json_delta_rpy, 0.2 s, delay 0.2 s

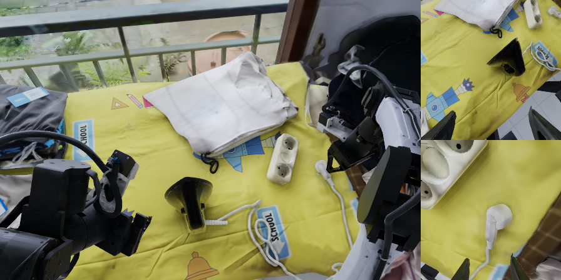R 340 -372 70, -3 22 -98, 37 -91 -21, 42. L 224 116 265, 45 -36 -82, -58 -82 5, 82. Camera 3 -1 854, 50 -7 -86, -15 -99 0

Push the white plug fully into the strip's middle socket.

{"right": {"grip": 0.47}, "left": {"position": {"x": 0.4, "y": -0.4, "z": 1.2}, "rotation": {"roll": -0.1, "pitch": -0.3, "yaw": -0.1}, "grip": 0.91}}
